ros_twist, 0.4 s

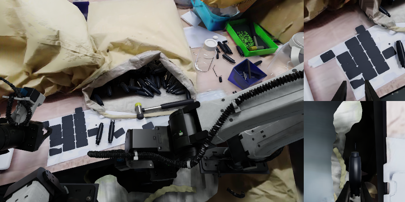R 25 -10 35, 1 26 -97, 100 -7 0, 16. L 171 278 97, 47 -19 -86, -38 -92 0, 28. Camera -83 16 553, 53 -12 -84, -20 -98 1

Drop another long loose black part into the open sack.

right_twist: {linear: {x: 0.000, y: 0.003, z: -0.003}, angular: {x: 0.00, y: 0.00, z: 0.00}}
right_gripper: {position: 0.040}
left_twist: {linear: {x: 0.000, y: 0.000, z: 0.000}, angular: {x: 0.00, y: 0.00, z: 0.00}}
left_gripper: {position: 0.029}
